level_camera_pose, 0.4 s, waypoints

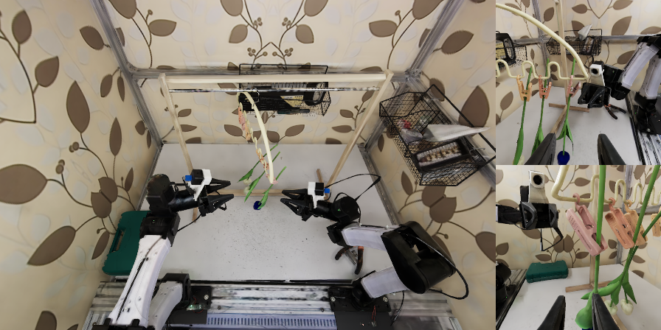R 125 646 391, -95 -20 23, 24 0 97, 25. L -60 555 357, 96 1 27, 27 4 -96, 42. Camera 900, 0 77 63, 100 0 0
R531661348405480523524500597025 L485639339596501527527504404042

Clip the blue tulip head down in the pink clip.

R533663347405481525525501597026 L485639339596503527527504404042
